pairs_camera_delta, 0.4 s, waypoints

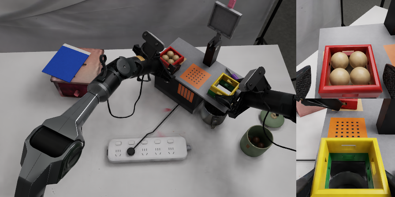R 230 -23 798, -63 -22 74, 66 -65 38, 63. L 60 -124 859, 64 -24 73, 67 64 -38, 87. Camera 847, 0 -51 -86

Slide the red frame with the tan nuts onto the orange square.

R: grip=-10 | L: position x=+5 y=-3 z=+3 rotation rx=+0.2 ry=-0.1 rz=-0.4 grip=+1
